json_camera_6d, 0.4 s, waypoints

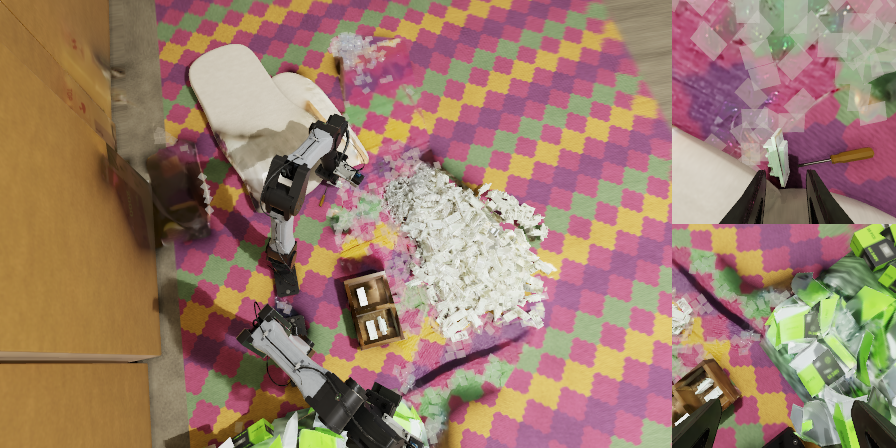R 105 437 885, 43 48 76, -46 85 -28, 92. L 1 -150 1344, 18 44 88, -54 79 -28, 31. Camera 1292, 0 -32 -95
{"right": {"position": [0.105, 0.437, 0.885], "rotation": [0.781, 0.229, -0.581, -0.455, 0.845, -0.279], "gripper": 0.092}, "left": {"position": [0.001, -0.150, 1.344], "rotation": [0.819, 0.428, -0.381, -0.545, 0.789, -0.284], "gripper": 0.031}}

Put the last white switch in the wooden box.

{"right": {"position": [0.105, 0.437, 0.886], "rotation": [0.783, 0.229, -0.579, -0.454, 0.846, -0.280], "gripper": 0.092}, "left": {"position": [-0.001, -0.159, 1.353], "rotation": [0.828, 0.424, -0.367, -0.534, 0.796, -0.286], "gripper": 0.029}}
